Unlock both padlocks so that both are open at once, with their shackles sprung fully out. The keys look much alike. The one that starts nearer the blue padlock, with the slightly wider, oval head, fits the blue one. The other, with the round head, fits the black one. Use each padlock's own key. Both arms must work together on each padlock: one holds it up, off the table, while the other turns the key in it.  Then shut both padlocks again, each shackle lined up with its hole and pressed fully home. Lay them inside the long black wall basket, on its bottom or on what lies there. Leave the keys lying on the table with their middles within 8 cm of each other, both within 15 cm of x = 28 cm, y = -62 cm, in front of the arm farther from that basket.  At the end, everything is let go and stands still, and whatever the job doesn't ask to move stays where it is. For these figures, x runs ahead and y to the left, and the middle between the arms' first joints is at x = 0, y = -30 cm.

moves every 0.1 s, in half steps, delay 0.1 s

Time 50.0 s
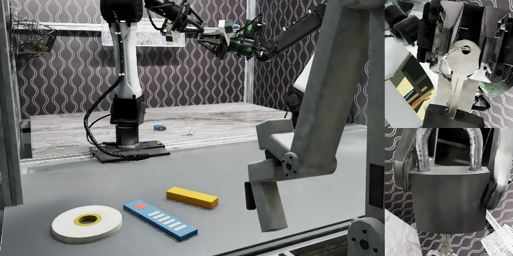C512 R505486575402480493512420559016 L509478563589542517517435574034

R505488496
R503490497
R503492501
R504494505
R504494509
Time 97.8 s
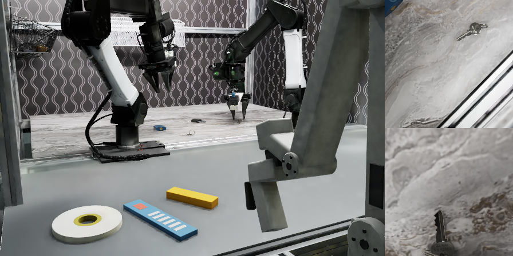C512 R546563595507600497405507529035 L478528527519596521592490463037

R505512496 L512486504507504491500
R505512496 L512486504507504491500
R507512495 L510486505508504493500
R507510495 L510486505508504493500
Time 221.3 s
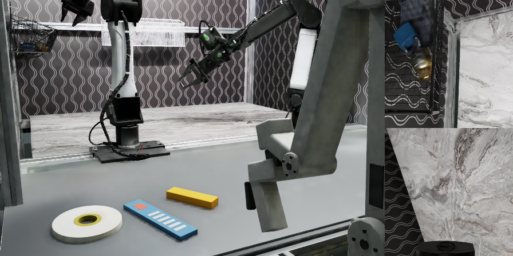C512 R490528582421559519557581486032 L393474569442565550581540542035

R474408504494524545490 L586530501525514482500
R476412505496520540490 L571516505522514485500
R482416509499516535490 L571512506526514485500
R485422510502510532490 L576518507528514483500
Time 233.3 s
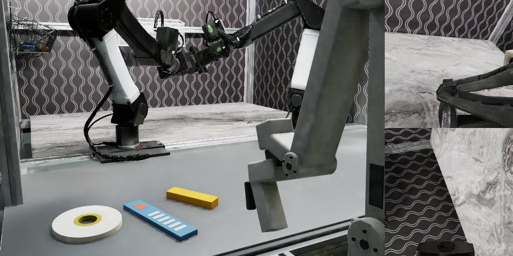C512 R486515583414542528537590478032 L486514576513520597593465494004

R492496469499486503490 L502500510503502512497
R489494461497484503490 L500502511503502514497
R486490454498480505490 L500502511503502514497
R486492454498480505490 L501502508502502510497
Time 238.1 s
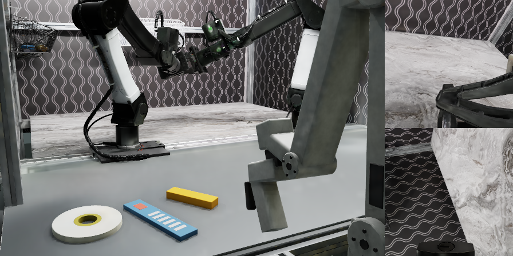C512 R486515583414542529537590478032 L486514578514520597592462495004

R503506501 L499496498
R503508501 L499496498
R503508501 L499496498
R503506501 L499496498
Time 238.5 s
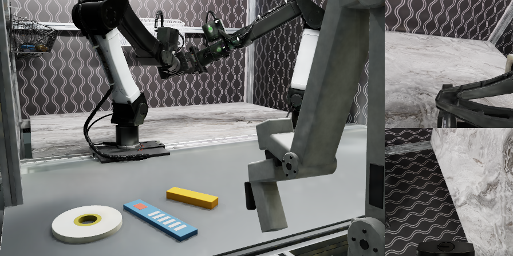C512 R486515583414542528537590478032 L486514578514520597592462495004

R504506500 L499496498
R504506500 L497496499
R503506501 L497496499
R503508501 L497496499
R503506501 L499496498
R504506500 L499496498
R504506500 L497496499
R503508501
R503506501 L499496498
R503506501
R504508500 L497496499
R504508500 L497496499
R504508500
R504506500
R504506500
R504508500
R504506499
R502506495
R502506493501498497490 L499500498
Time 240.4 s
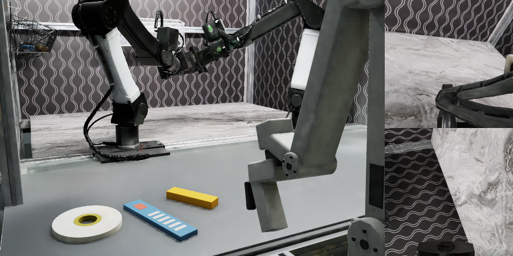C512 R486515583414542528537590478032 L486514578514520597592462495004

R501506491 L498500501
R501506491499498498535
R501506491499498498535
R501506491499498498530
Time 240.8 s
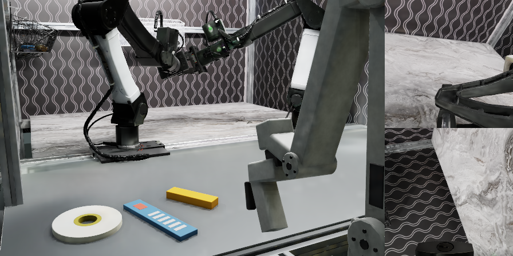C512 R486515583413542528537591479050 L486513578514518597592461494004

R501506491 L502512499
R516498487 L502518499493500505497
R532492483 L502518499493500505497
R551484478 L500518500493500505497
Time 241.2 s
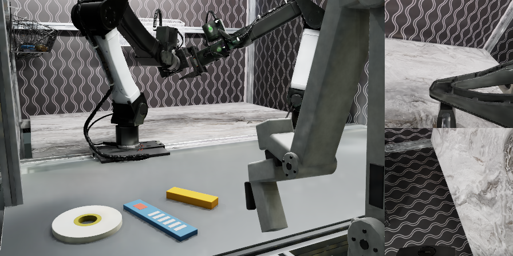C512 R486515583413542527537590478065 L486512578514516598591460494004

R563478475 L500518500493500505497
R570498486499498487500 L475502497490492506497
R572520498501496474500 L448486494486484508497
R572540504501492465500 L432472490482480509497
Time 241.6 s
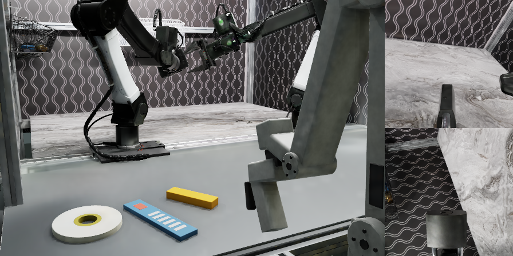C512 R495509581413540527536591479065 L485511577513516598592460495004

R574548508501492459500 L422460492482476509497
R574542503501488459500 L424468491477476513497
R574532501502486461500 L425484489474476515497
R574522501503486464500 L427490488469476514497
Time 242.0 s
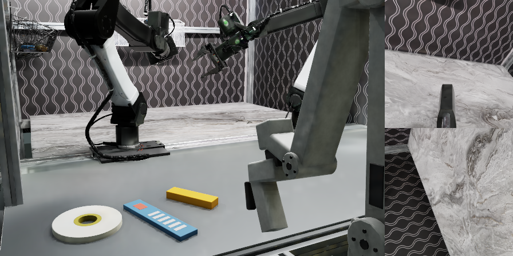C512 R506515584421555526552583480065 L473500577500517599592460507004

R575520501503486464500 L423488485469476514497
R575522499503484464500 L425484484471478514497
R575524501503484463500 L422480481473478513497
R575524499503484463500 L424480480473478513497
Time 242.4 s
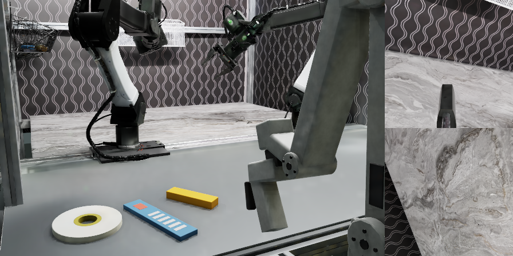C512 R517517587430567524565574483065 L460493576486523596591464522004

R574524497503484463500 L426480482471478514497
R577522498503484463500 L429478483471480514497
R579522499503484463500 L427482483469480514497
R579522499501484463500 L428488485468480512497
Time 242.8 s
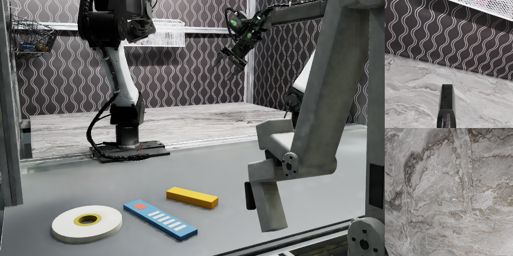C512 R527520589441578522577562487065 L448484574472527592587467536004

R578522497500484461500 L430488485468480512497
R578522497500484461500 L431486484468482511497
R577524498500484461500 L431484484469482510497
R578528497499484460500 L431484484469482510497
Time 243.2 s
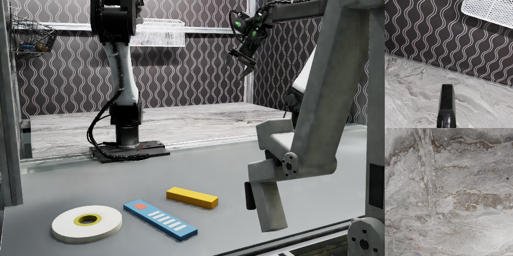C512 R538522592453585522586550492065 L435477572458531585582473550004

R582530500499486460500 L434484485469482508497
R580526501499486460500 L434486485469482508497
R582524502501486459500 L434484485468482506497
R581524503500486457500 L431484482468482506497
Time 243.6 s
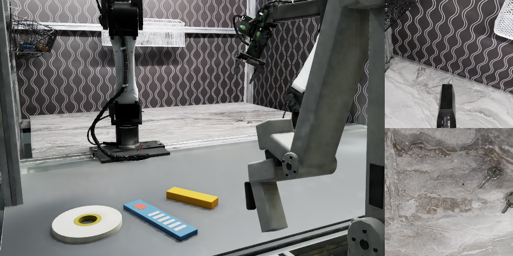C512 R549525594466592521593536496065 L423469570447534578576479561004

R581524505498486458500 L431484484470482505497
R560518500498490467500 L431484482470480505497
R538512494498492477500 L433486481469480503497
R521506488497494486500 L435488482469482503497
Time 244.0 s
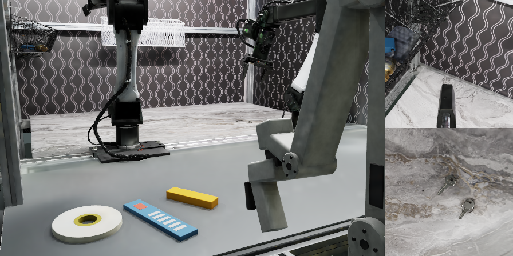C512 R558527596479595521598522500065 L411460569437536569569485571004

R515504488496496489500 L453502484473486502497
R515504488496498491500 L462508485473488502497
R513504489496498491500 L466512485474490499497
R513504489494498491500 L463508487474488499497
